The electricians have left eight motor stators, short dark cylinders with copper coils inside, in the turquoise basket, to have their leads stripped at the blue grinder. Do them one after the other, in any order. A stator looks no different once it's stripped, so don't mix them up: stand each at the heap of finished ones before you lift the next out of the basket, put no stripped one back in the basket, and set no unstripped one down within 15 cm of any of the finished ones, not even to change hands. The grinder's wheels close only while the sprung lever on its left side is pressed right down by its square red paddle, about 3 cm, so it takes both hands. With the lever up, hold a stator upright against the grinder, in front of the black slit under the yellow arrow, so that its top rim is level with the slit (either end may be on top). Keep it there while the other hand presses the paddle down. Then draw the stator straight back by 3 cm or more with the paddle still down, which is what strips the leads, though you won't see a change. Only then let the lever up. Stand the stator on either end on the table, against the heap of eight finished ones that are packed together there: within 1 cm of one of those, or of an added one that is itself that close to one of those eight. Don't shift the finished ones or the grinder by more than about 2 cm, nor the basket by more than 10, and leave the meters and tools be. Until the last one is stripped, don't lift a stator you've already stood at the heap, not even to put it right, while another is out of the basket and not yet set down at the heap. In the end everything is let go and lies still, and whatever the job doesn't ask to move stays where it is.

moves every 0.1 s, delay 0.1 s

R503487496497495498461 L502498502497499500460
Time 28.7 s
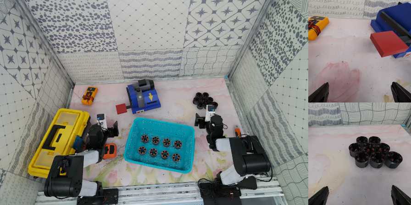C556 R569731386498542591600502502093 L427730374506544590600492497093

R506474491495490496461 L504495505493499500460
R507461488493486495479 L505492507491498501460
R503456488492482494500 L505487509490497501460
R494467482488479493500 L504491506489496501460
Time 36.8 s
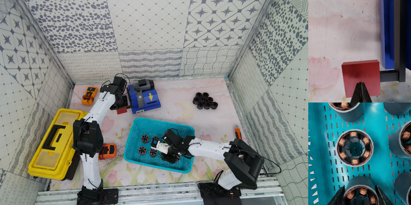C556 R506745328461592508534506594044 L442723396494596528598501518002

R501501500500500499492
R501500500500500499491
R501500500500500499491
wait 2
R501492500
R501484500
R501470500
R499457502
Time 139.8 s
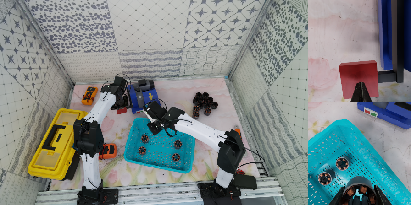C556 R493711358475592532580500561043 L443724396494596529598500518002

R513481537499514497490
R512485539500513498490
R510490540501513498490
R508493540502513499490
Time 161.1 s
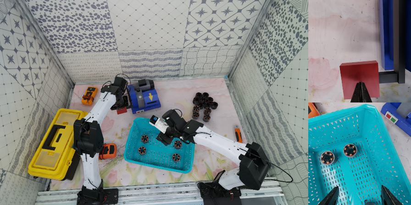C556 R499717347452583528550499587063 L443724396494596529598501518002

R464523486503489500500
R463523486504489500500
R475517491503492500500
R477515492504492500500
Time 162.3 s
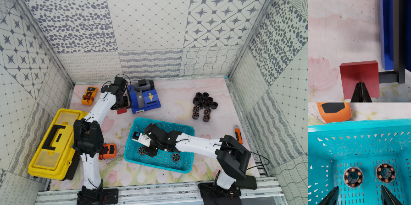C556 R479730336447583519530497595063 L443724396494596529598501518002

R488502500
R487502500
R487502499
R490501500
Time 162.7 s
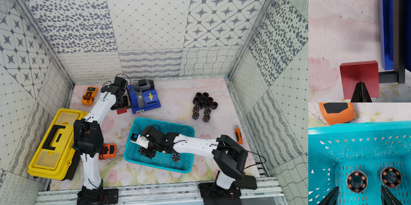C556 R477731335447583519529497596063 L443724396494596529598501518002

R493500501
R495499503
R495499503
R495499502
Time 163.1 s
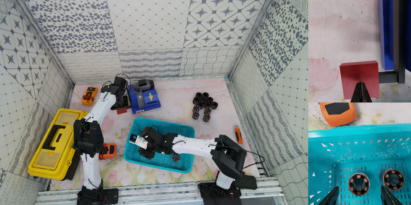C556 R476732334447582519530497595063 L443724396494596529598501518002

R495499502
R496499502
R498500501
hold
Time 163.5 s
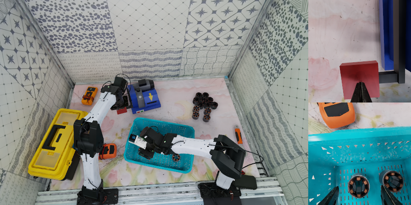C556 R475731335447582521530496595063 L443724396494596529598501518002

hold
hold
hold
R500512499500498499492
R500520499500496500492
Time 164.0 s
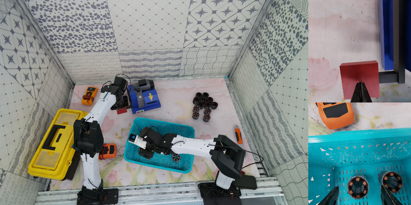C556 R475731335446582522531495595061 L443724396494596529598501518002

R501526498499495500495
R504522497499496499500
R504519498499496500500
R503515499
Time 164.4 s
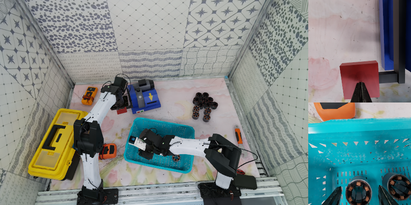C556 R474737335447582521529495596055 L443724396494596529598501518002

R504517498
R504518497
R505516497
R505515498
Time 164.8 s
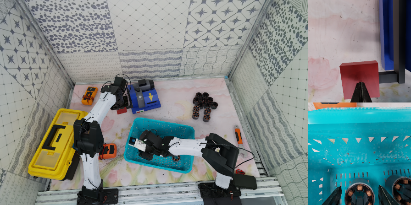C556 R474741335446581521528494596055 L443724396494596529598501518002

R505515498
R505514497
R506512497
R506509497
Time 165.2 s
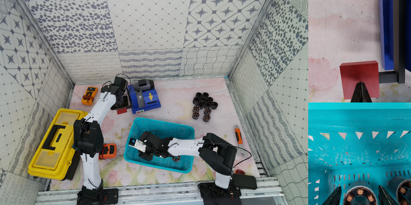C556 R473743335445581521528494596055 L443724396494596529598501518002

R506507497
R506507497
R507508497
R507508497498499498500
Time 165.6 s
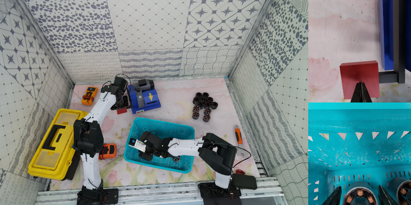C556 R473743335445581521528494596055 L443724396494596529598501518002

R506507497
R504504498
R503502498
R502501499
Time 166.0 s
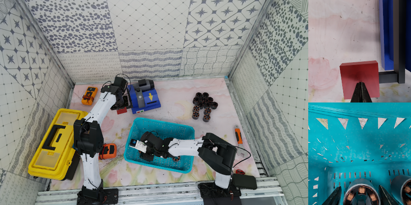C556 R474745335445582519527495596055 L443724396494596529598501518002

hold
hold
hold
R501500499500500500478
R501500500500500500478
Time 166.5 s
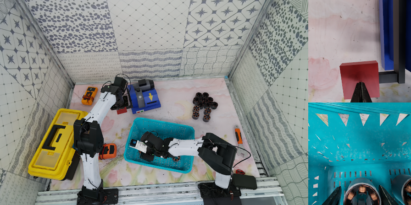C556 R475745334446582519526495596051 L443724396494596529598501518002

R500500499500500500487
R501500500500500500491
R501500500500500500491
R501500500500500500491
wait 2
R501491500
R500482500
R500468500
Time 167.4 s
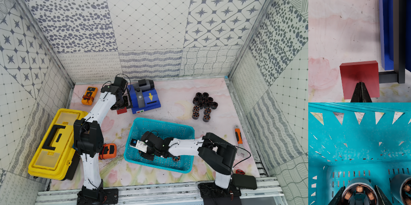C556 R475745335446582519527496596043 L443724396494596529598501518002

R499454501
R496441509501505502490
R493432515502510504490
R496433523502516504490
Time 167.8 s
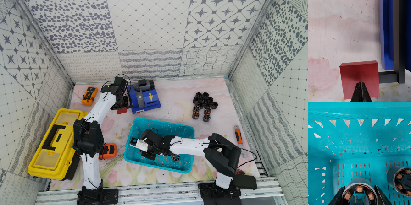C556 R477738334450585517527497596043 L443724396494596529598501518002

R501439527501520502490
R506446532501522501490
R509450535501522501490
R511455540501522501490
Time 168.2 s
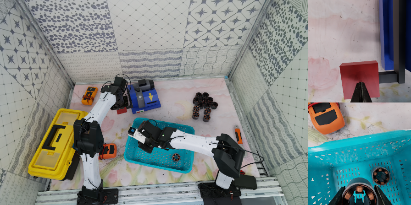C556 R476724340453585523541498591043 L443724396494596529598501518002

R512460542500522500490
R512468544500522500490
R513477545500522499490
R514484545499522498490
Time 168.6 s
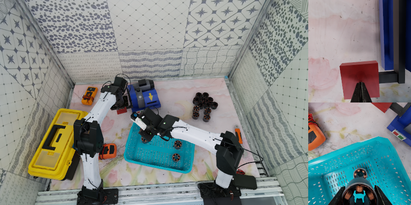C556 R479713353459586531559498581043 L443724396494596529598501518002

R514484546500522499490
R513482547501522500490
R514481547501522500490
R514483548501522500490
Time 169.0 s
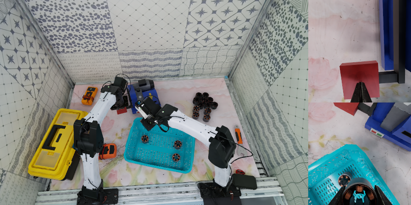C556 R484712366469588536574499567043 L443724396494596529598501518002

R515486548501522499490
R517494545501522499490
R519501542501521498490
R519512535501521498490
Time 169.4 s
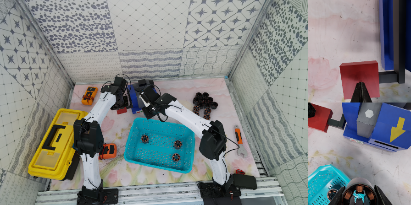C556 R487711380478589539586499551043 L443724396494596529598501518002

R518519530502522498490
R514523523503519499490
R509521518504516500490
R505519515505513501490
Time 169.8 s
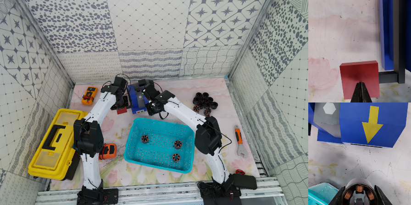C556 R494720387489591539594496535043 L443724396494596529598501518002

R502509515505510501490
R499506517506507502490
R498504518507505502490
R497504518507504501490
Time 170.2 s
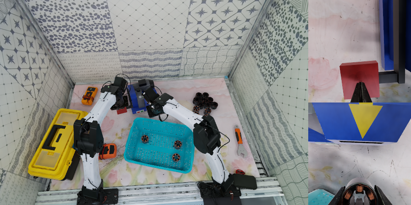C556 R495726388492592538595496529043 L443724396494596529598501518002

R497505517506503501490
R498504516506503501490
R498502516506503501490
R498502515506503501490
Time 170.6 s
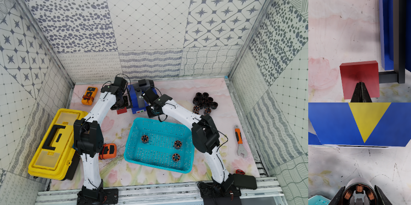C556 R494729389491592539596497529043 L443724396494596529598501518002

R497502515506503501490
R498501514505503500490
R499499512505503500490
R499496511505502500490
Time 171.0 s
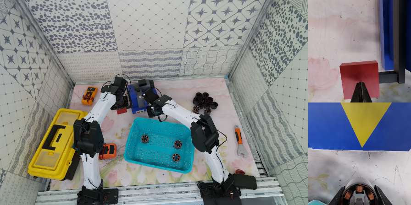C556 R494732391492592539596497528043 L443724396494596529598501518002

R498492511506502501490
R499492511506502501490
R499492511505503501490
R499493510505502500490
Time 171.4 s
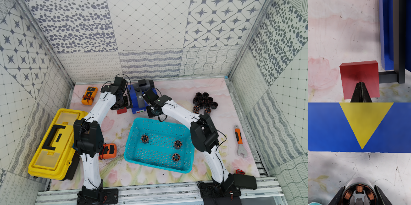C556 R494732391492591540596497528043 L443724396494596529598501518002

R499494507504502500490
R498494506503501501490
R498495505
R498496503
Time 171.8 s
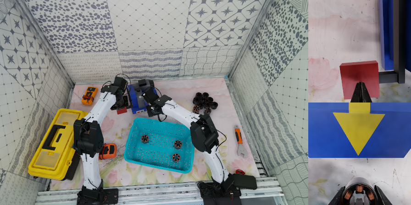C556 R494731393492590543596495526043 L443724396494596529598501518002

R498497501
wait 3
R499501506502500500490
R497501513505500501490
R496502517507500502490
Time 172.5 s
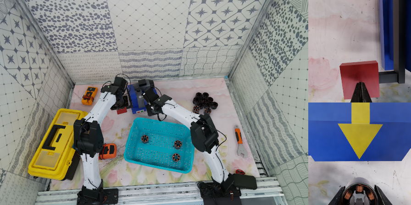C556 R493730394492589545596496526043 L443724396494596529598501518002

R495502518508500503490
R496501518508500503490
R497503516507499503490
R498507509504498501490
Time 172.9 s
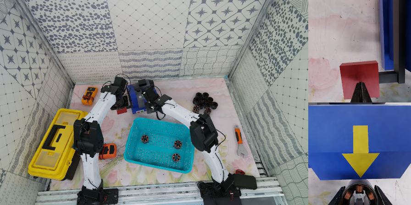C556 R491729399488585552597499524043 L443724396494596529598501518002

R500509503
R500509502 L500500500500501499500
R500508501
R501508500 L500505500
